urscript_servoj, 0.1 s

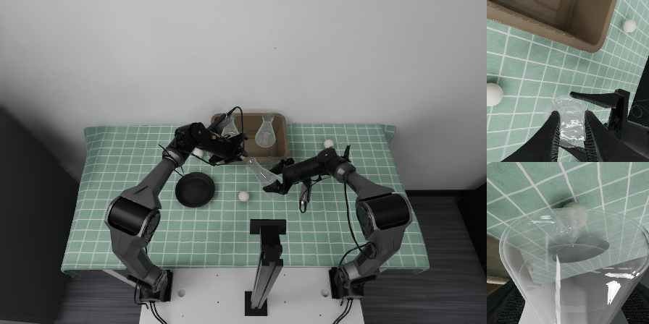R joints 14 97 -56 61 54 86, 298 -68 133, 7 74 -67, -94 28 21, 71. L joints -23 97 -84 -37 56 -28, 345 27 224, 20 -59 -78, 27 -73 63, 18. Camera -166 30 1013, 52 -1 -85, -1 -100 0
servoj([0.2525, 1.6955, -0.9818, 1.0612, 0.9434, 1.5058]) # right
rq_move(73) # right
servoj([-0.4063, 1.6924, -1.4575, -0.6452, 0.9799, -0.4948]) # left
rq_move(210) # left

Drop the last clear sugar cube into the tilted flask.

rq_move(178) # right
servoj([-0.4063, 1.6924, -1.4575, -0.6428, 0.9799, -0.4951]) # left
rq_move(255) # left
